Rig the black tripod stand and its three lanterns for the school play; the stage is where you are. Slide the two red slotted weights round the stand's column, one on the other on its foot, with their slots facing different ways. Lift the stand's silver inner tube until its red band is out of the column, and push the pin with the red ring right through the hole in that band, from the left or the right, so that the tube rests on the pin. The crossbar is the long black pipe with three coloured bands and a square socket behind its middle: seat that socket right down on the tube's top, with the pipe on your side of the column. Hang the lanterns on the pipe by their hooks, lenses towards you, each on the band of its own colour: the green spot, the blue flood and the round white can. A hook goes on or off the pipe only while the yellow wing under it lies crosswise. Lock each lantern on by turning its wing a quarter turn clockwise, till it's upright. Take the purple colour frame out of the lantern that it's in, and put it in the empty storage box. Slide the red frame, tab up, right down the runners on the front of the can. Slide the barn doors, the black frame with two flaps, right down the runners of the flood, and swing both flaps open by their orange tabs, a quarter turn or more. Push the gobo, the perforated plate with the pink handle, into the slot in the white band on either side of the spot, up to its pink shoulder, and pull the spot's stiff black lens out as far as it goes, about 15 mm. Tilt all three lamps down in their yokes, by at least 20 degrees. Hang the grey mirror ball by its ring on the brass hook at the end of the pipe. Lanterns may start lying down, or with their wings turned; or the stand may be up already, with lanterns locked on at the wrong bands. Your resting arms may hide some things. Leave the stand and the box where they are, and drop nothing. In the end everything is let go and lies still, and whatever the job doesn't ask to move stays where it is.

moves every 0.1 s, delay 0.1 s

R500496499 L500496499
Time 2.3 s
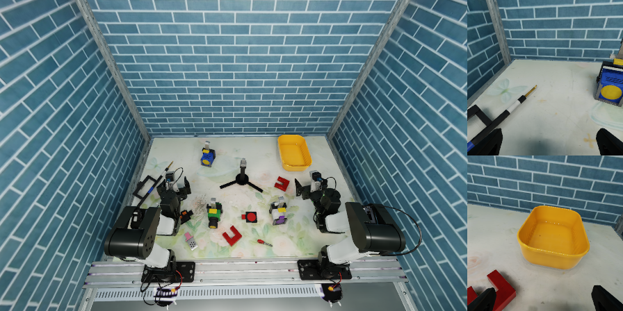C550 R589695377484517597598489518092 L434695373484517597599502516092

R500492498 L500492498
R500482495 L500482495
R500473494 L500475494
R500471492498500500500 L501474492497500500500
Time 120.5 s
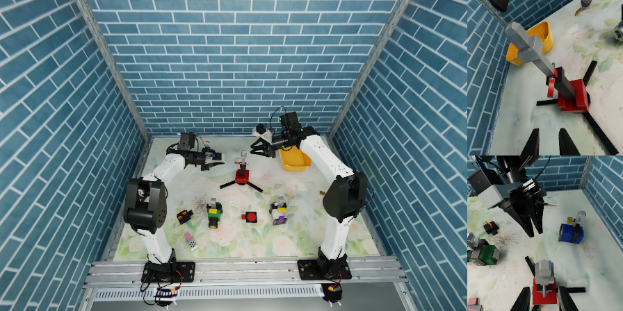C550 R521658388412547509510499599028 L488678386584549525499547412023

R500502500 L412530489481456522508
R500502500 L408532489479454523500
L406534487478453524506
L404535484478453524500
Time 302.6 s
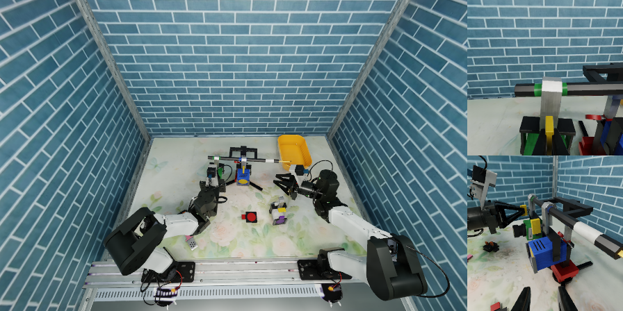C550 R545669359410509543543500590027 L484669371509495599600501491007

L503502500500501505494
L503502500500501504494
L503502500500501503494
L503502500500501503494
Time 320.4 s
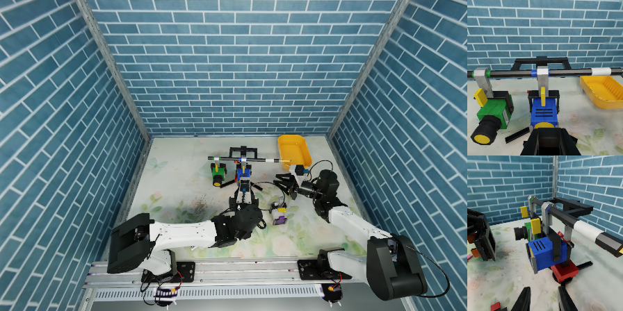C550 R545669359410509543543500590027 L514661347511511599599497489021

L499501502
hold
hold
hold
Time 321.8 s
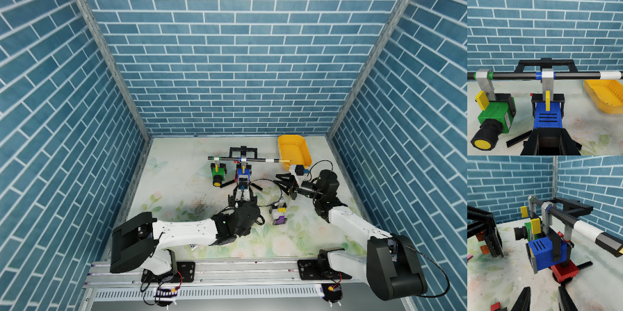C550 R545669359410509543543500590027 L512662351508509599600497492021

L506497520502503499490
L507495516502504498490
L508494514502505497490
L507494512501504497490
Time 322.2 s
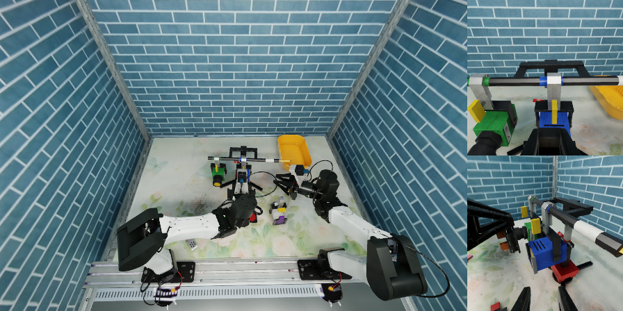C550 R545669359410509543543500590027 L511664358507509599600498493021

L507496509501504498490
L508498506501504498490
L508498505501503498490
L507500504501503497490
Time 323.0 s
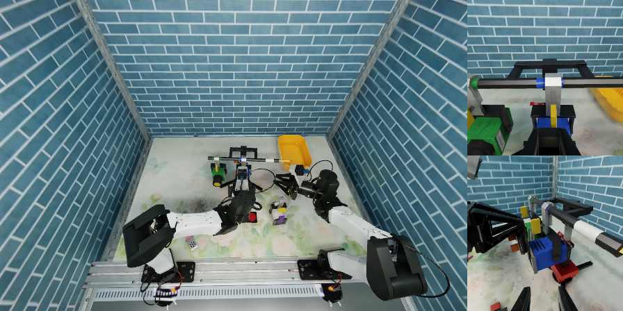C550 R545669359410509543543500590027 L512666362508508599600498492021

L504497500501502498490
L504497500
L503499500
L503499500
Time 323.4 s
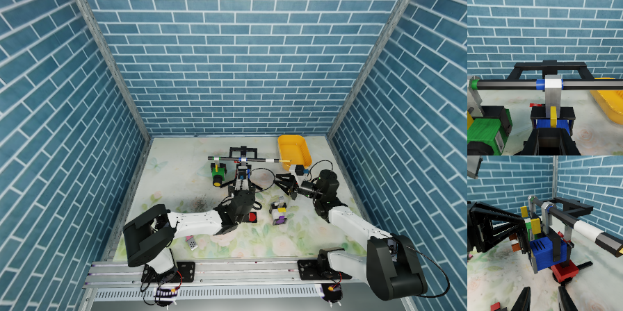C550 R545669359410509543543500590027 L512666362508507599600497492021

L503499500
L504499500
L504499500
L504499500
L504499500
L503499500
L503499500
L503499500
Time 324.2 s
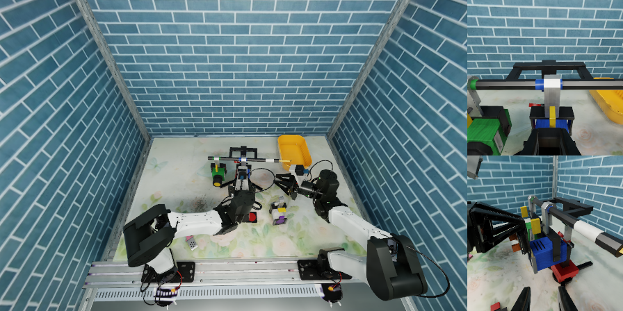C550 R545669359410509543543500590027 L512666362508507599600497492022

L502499500
hold
hold
hold
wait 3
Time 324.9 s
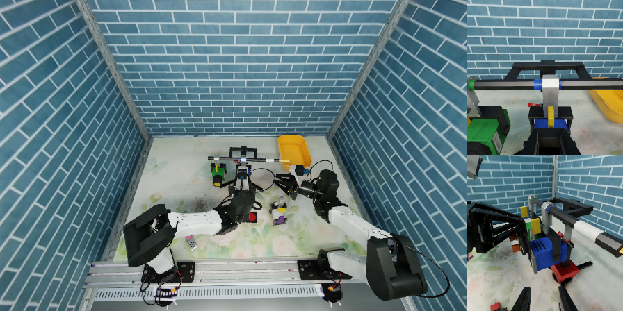C550 R545669359410509543543500590027 L513666362509507599600497491022

hold
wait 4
L500500502499501499490
L501500504
L500500504
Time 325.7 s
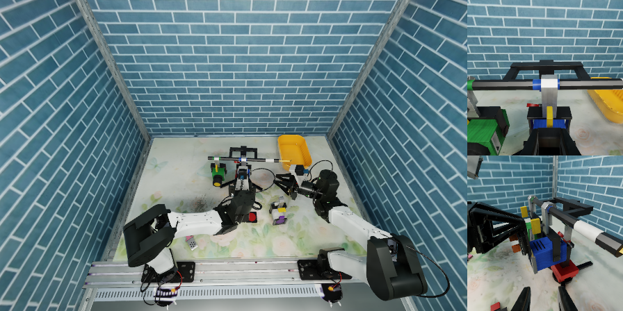C550 R545669359410509543543500590027 L513666363510507599599496490022

L501500502
hold
hold
hold
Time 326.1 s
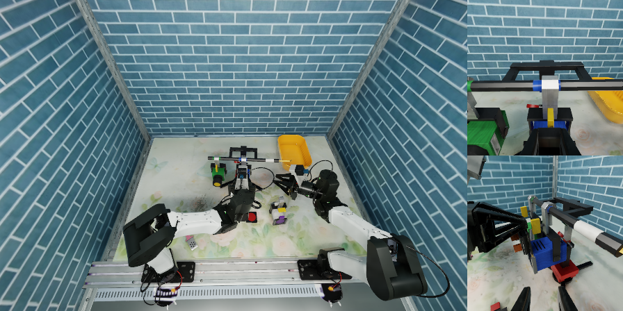C550 R545669359410509543543500590027 L513666363510508599599496490022

L501503501
L501506501
L501508501
L500508501
L500505501
L499503500
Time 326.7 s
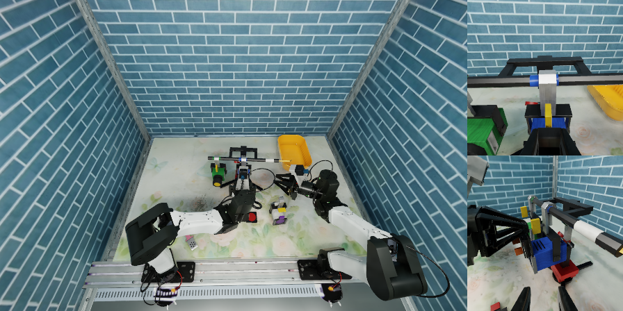C550 R545669359410509543543500590027 L513668364511509599599497489022

L498503500
L498502500
L498502500
L498502500
L498502500
L498503500
L498503499
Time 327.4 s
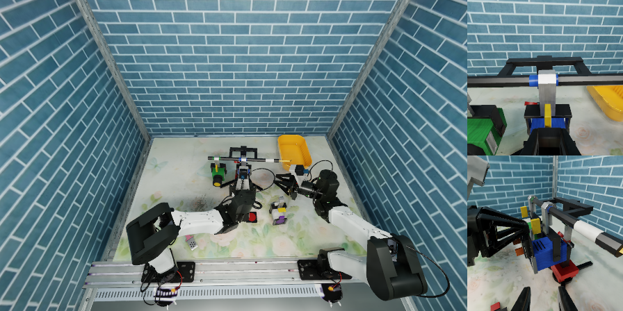C550 R545669359410509543543500590027 L514668364511508599599497490022

L498503499
L499502499
L499502500
L499502500
L499507500499500500508
L499512500
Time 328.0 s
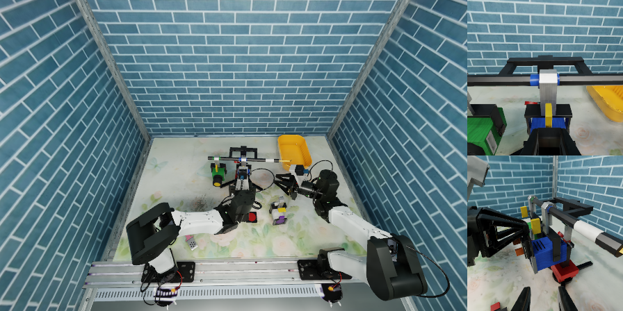C550 R545669359410509543543500590027 L513668364511508599599496490022

L499516501
L499518501
L499512501
L499509500
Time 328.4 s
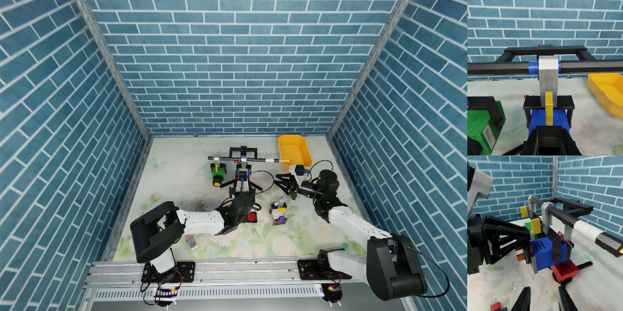C550 R545669359410509543543500590027 L513673364511509599599497490022

L499507500
L499509500
L499508500
L499508500
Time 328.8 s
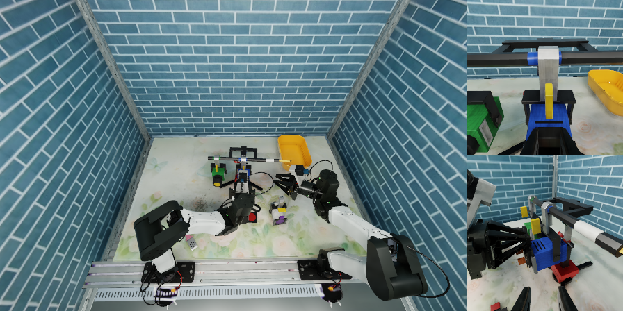C550 R545669359410509543543500590027 L514675364511509599599496489022

L499508500
L499509500
L499507500
L498503500
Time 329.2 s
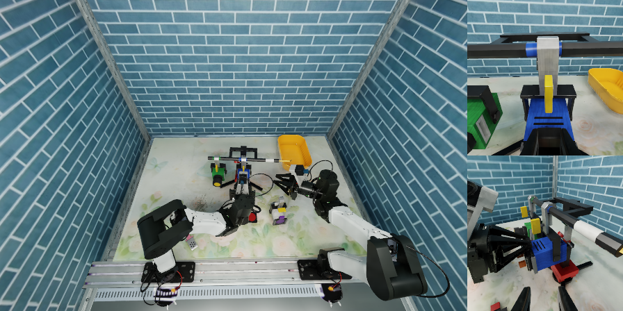C550 R545669359410509543543500590027 L514678364511509599599496489022

L498502500
L498502500
L498502500
L499503499
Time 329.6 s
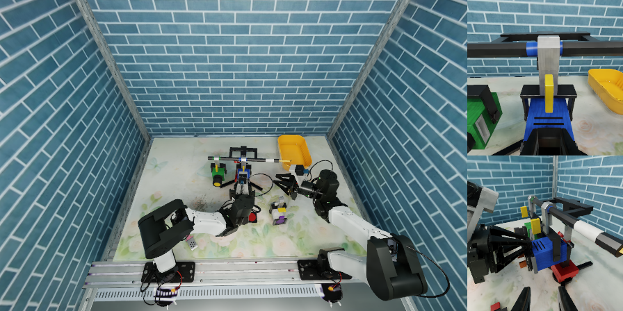C550 R545669359410509543543500590027 L514678364511509599599496490022

L499503499
L498503499
L498503499
L498503499
L499502500
L499502500
L499502500
L499505498501499500500
L499507497
L499509496502499501500
L500512495502500502500
L500514494502500502500
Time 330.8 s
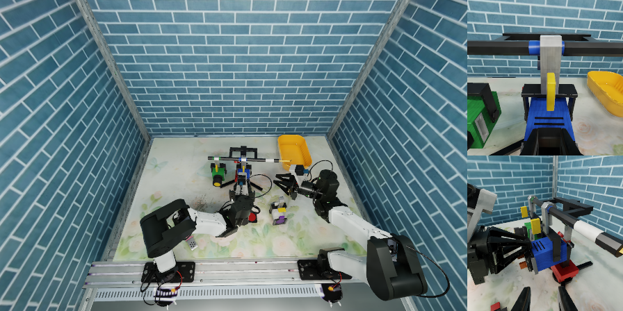C550 R545669359410509543543500590027 L514678364511506599599493490022

L500515494501500503500
L500517495501500504500
L499519495500500505500
L499521495500500506500
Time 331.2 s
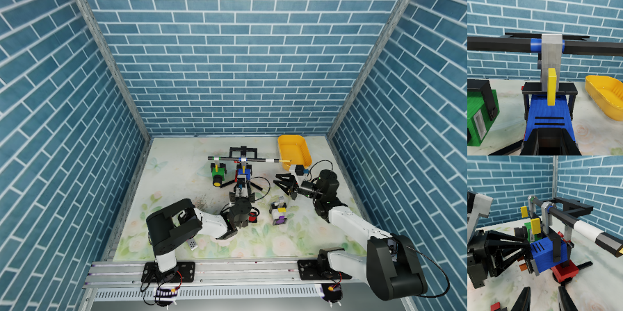C550 R545669359410509543543500590027 L514679363511501599599490489022

L499523495499499507500
L498524495499499508500
L498525496498499509500
L498525496497499509500
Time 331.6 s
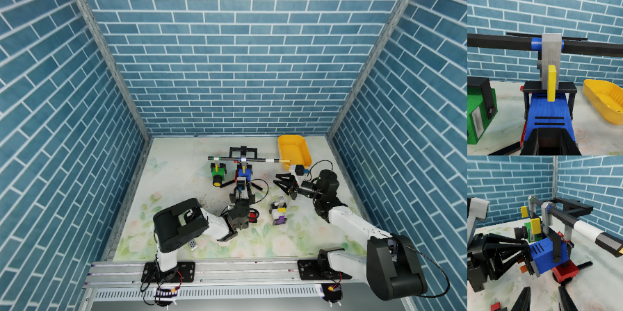C550 R545669359410509543543500590027 L514679363511497599599488489022

L498524497496499510500
L497523497495499510500
L497523498495499511500
L497523498495499511500
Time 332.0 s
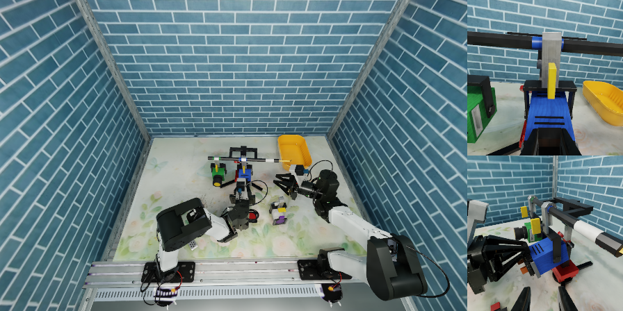C550 R545669359410509543543500590027 L515680363511495599599487488022

L497523498495499511500
L497523497495499511500
L497522498495499511500
L497522498495499510500
L497522498495499510500
L497522498495499510500
L497522498495499511500
L497522498495499510500
L500500500500500500500
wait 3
L499506500498499503500
L498517499496499508500
L497522498495499510500
L498522498495499510500
L498522498495499510500
L498521498495499510500
L498521498495499510500
L498521498495499510500
L497520499495499509500
L498520499495499509500
L498520498495499509500
L498520498495499509500
L497520499495499509500
L498520498495499509500
L498520498495499509500
L498520499495499509500
L497520498495499509500
L498520498495499509500
L498520498495499509500
L498520498495499509500
L498520499495499509500
L497520499495499509500
L498520499495499509500
L498519499495499509500
L498519499495499509500
L497519499496499509500
L497519499496499509500
L498519499496499509500
L498518499496499509500
L498518499496499509500
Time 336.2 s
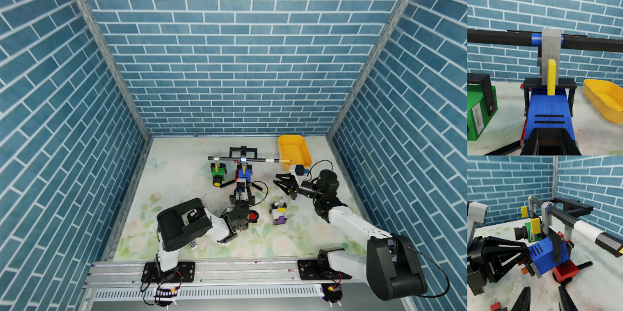C550 R545669359410509543543500590027 L514681362511496599599488489022

L498518499496499508500
L498518499496499509500
L497517500496499508500
L497517500496499508500
L498517500496500508500
L498516500496500508500
L498516500496499508500
L498515500496499508500
L498515500496499508500
L498515500496499508509
L498515500496499508500
L498515501496499507500
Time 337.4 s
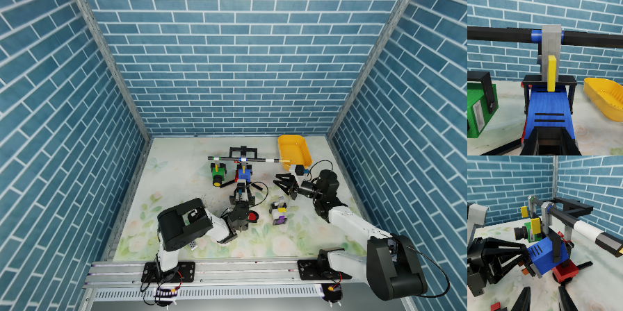C550 R545669359410509543543500590027 L514682362511496599599489489022

L498514500496500507500
L498514501496500507500
L498514501496500507500
L498513501497499507500
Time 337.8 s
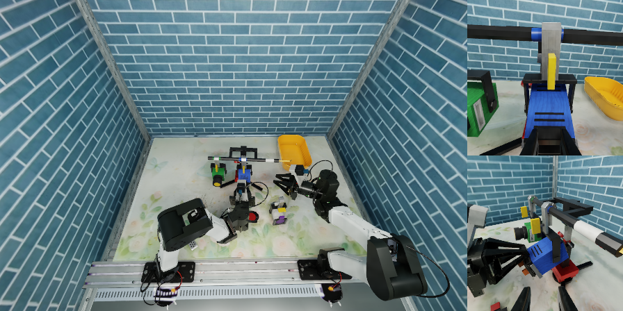C550 R545669359410509543543500590027 L514682362511497599599490489022

L498513501497499507500
L498512501497499507500
L498512501497500506500
L499512501497500506500
L499512501497500506500
L499511501497500506500
L499511501497500506500
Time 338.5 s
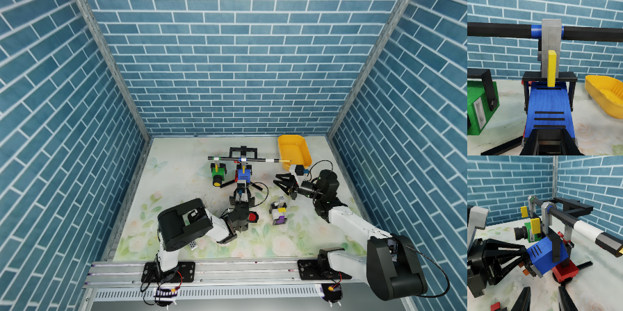C550 R545669359410509543543500590027 L514683362511498599599491489022

L499510501497500506500
L499510501497500505500
L499510501497500505500
L499509501497500505500
L499509502498499505500
L499508501498499505500
L499508501498500505500
L499509502498500505500
L499509502498500505500
L499508502498500505500
L499508502498499505500
L499508502498499505500
L499508502498500505500
L499507502498500505500
L499507502498500505500
L499507502498500505500
L499507502498499505500
L499507502498499505500
L499506502498499504500
L499506502498500504500
L499506502498500504500
L500506501498500504500
L499506502498499504500
L499506502498499504500
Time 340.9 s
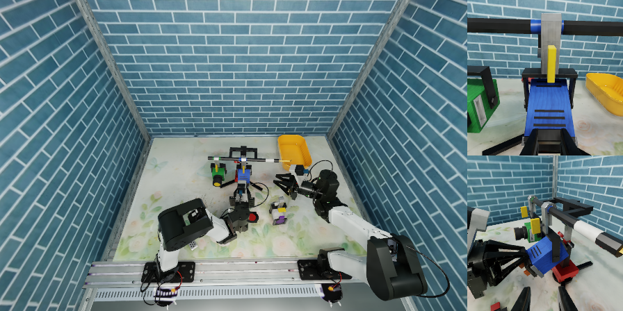C550 R545669359410509543543500590027 L514684362511499599599492489022

L499505501498500504500
L499505502498500504500
L500504502499500503500
hold
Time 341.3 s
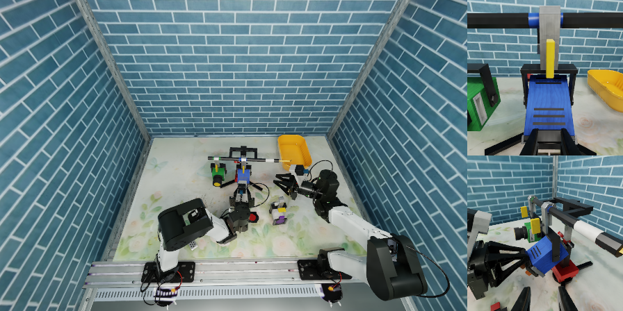C550 R545669359410509543543500590027 L514685362511500599599495489022

hold
hold
hold
L500497501500500500516
L500493500500500500516
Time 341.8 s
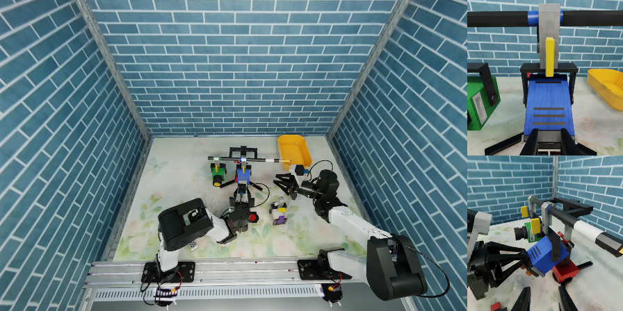C550 R545669359410509543543500590027 L514686362511501599599496489025

L500490500501500499509
L501487499502500497500
L501485499502501496500
L502485499502501495500
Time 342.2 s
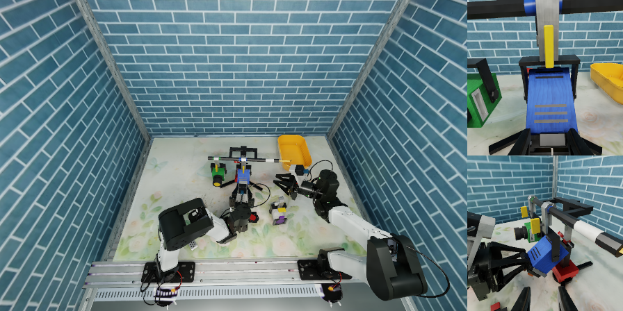C550 R545669359410509543543500590027 L513688362510503599599499490037

L501487493502501495500
L501489488503500494500
L500492479503501494500
L500493474503500493500
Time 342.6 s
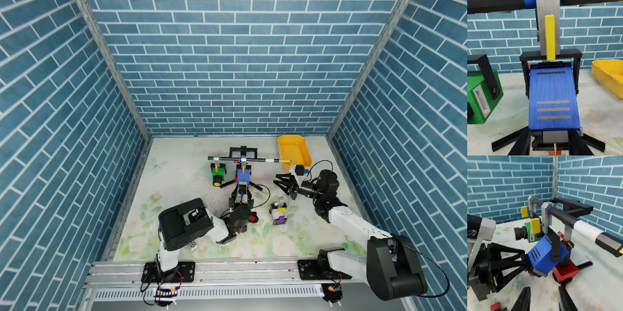C550 R545669359410509543543500590027 L512690361510505599599502490037

L501493472504500492500
L501492474504499490500
L500491479504499490500
L499491484504499490500
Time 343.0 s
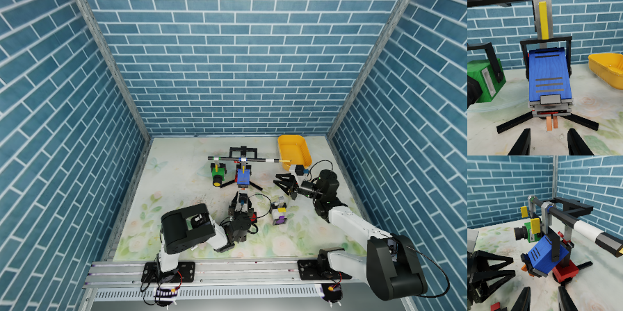C550 R545669359410509543543500590027 L512693353511505599599504489037

L499488490503499490500
L501487494503499490500
L502485495503499491500
L503485495503500491500
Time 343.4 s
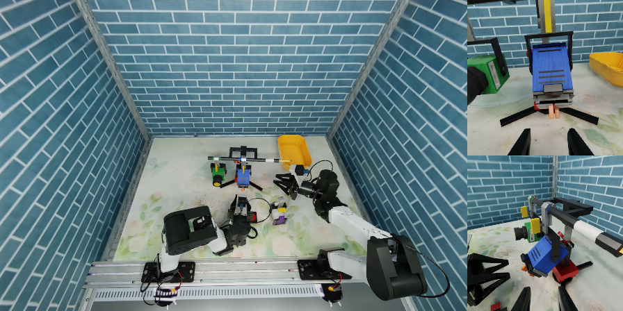C550 R545669359410509543543500590027 L511694351510504599599503490037

L504485496503500491500
L504486496503501491500
L504486496503501491500
L504486496503501491500
